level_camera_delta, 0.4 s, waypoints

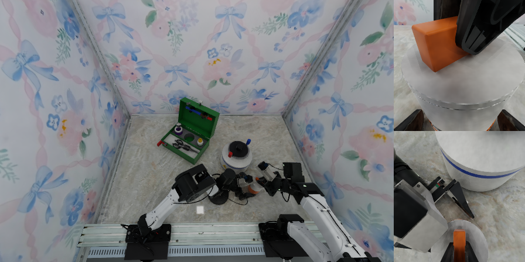R 323 795 304, -44 79 44, 73 3 68, 12. L 304 883 304, 96 27 -1, -1 -2 -100, 84. Camera 902, 1 79 61, 100 -1 0

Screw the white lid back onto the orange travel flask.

R500500495500495497523 L454451499502505497501
